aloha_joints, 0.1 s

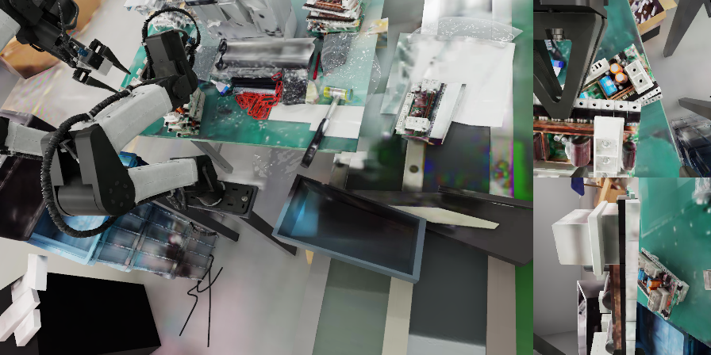R joints 11 58 26 -2 -53 54, 237 25 175, 35 88 -33, 1 -36 -93, 7. L joints 2 74 73 -91 27 111, 192 85 212, -1 -46 -89, -95 28 -14, 52. Camera -169 -576 668, 31 39 -87, 26 -91 -32
[0.043, 1.297, 1.281, -1.581, 0.476, 1.941, 0.55, 0.187, 1.009, 0.458, -0.030, -0.925, 0.937, 0.07]

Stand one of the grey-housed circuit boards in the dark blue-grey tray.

[0.090, 1.295, 1.307, -1.594, 0.468, 1.918, 0.55, 0.062, 0.957, 0.500, -0.231, -0.977, 0.842, 0.00]
